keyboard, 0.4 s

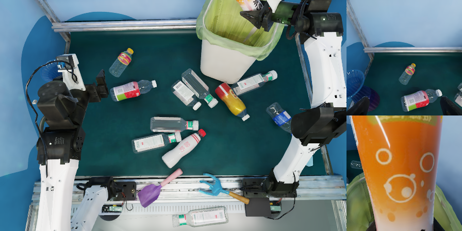R 232 521 531, -75 34 56, 50 -26 83, 48. L -263 546 309, -4 36 93, 100 0 4, 89. Camera 878, -1 95 31, 100 1 0

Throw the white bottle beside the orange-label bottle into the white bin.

R> x6
